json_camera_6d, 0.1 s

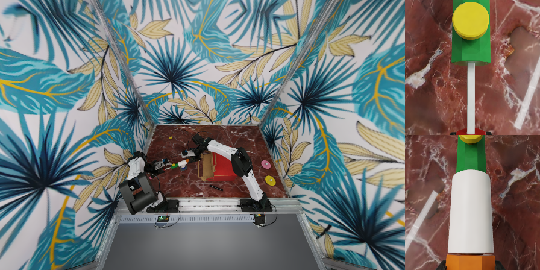R -107 194 859, -66 65 37, -39 -72 58, 33. L -282 253 813, 46 38 80, 40 72 -57, 19. Camera 890, 2 -63 -78
{"right": {"position": [-0.107, 0.194, 0.859], "rotation": [-0.640, -0.244, -0.729, -0.385, -0.719, 0.579], "gripper": 0.033}, "left": {"position": [-0.282, 0.253, 0.813], "rotation": [0.793, -0.582, -0.180, 0.400, 0.720, -0.566], "gripper": 0.019}}

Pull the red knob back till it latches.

{"right": {"position": [-0.112, 0.196, 0.856], "rotation": [-0.636, -0.232, -0.736, -0.395, -0.722, 0.569], "gripper": 0.000}, "left": {"position": [-0.275, 0.252, 0.815], "rotation": [0.784, -0.591, -0.191, 0.401, 0.717, -0.570], "gripper": 0.000}}
